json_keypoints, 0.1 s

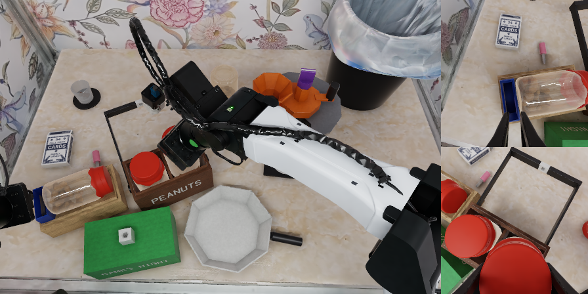R 331 103 176, 34 48 -81, 82 -57 1, 65. L 212 393 156, 57 12 -81, 25 -97 3, 15. Camera 3 -1 710, 51 3 -86, 3 -100 -2
{"right": {"points": [290.0, 45.3, 273.1, 295.7, 127.1, 175.7, 365.4, 79.0, 176.2]}, "left": {"points": [143.6, 378.3, 253.8, 216.3, 375.9, 156.7, 207.4, 409.9, 155.5]}}

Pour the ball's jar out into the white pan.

{"right": {"points": [288.9, 42.9, 305.9, 298.6, 122.2, 208.8, 360.4, 79.6, 209.2]}, "left": {"points": [136.4, 370.2, 250.8, 219.4, 335.9, 162.8, 212.3, 410.1, 158.8]}}
